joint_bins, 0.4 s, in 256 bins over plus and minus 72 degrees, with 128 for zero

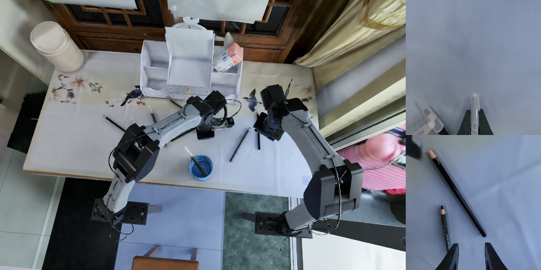R joints 17 104 80 -62 2 44, 333 -218 81, 6 -2 -100, -46 -89 -1, 31. L joints -40 130 102 -58 5 36, 335 5 14, 0 -12 -99, -97 -22 3, 10. Camera 51 0 885, 30 2 -95, 8 -100 0

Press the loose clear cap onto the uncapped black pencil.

128 128 128 128 128 128 83 128 122 131 122 136 125 12
